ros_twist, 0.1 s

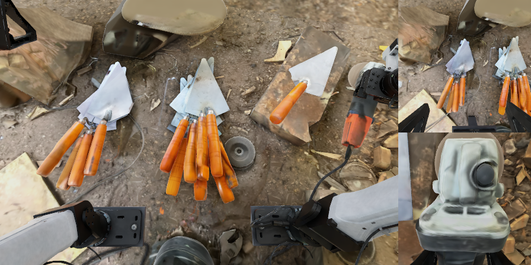R 318 -455 134, 18 -14 -97, -34 -94 7, 58. L 272 271 423, 44 -2 -90, 0 -100 2, 95. Camera 59 -4 667, 29 0 -96, -1 -100 0

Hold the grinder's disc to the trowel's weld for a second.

right_twist: {linear: {x: 0.003, y: -0.008, z: -0.104}, angular: {x: -0.07, y: 0.00, z: -0.03}}
right_gripper: {position: 0.017}
left_twist: {linear: {x: 0.000, y: 0.000, z: 0.000}, angular: {x: 0.00, y: 0.00, z: 0.00}}
left_gripper: {position: 0.095}
